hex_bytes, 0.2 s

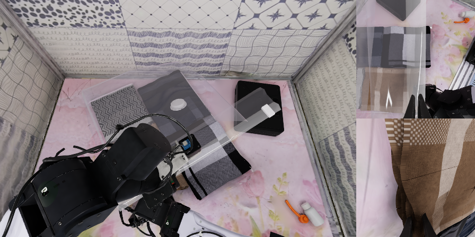R -58 732 60, -19 90 39, -44 -44 79, 12. L -12 446 89, 48 83 27, 50 0 -87, 4. Camera 766, 0 90 44, 100 0 0

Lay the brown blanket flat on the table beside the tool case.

7F5760771800800800FFF800800800800800800FFF
